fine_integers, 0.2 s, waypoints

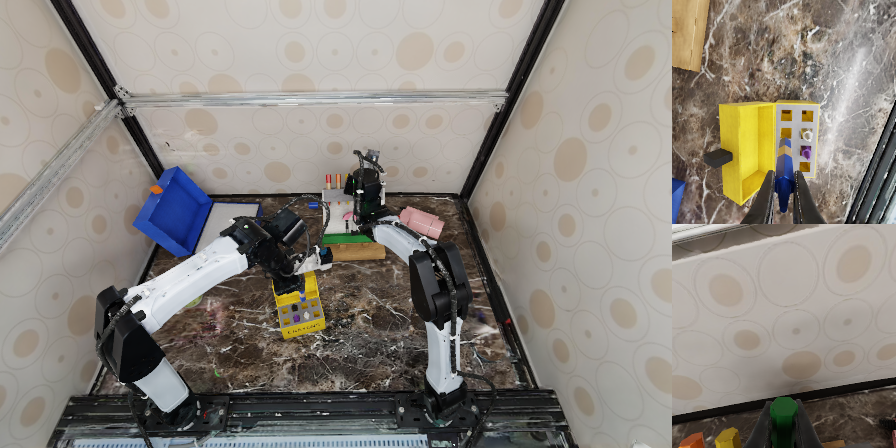R 593 -145 273, 99 -4 -16, -8 -98 -20, 15. L 252 30 200, 8 -32 -94, -97 -25 0, 13. Camera -127 -55 897, 64 -1 -77, -1 -100 0
59334,-14546,27308,-22939,2883,-19710,1468,25188,3030,19984,23051,-17796,3901,1300

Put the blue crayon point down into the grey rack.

59575,-14013,26362,-24718,1097,-18339,0,24905,3245,21073,22954,-17793,4069,456
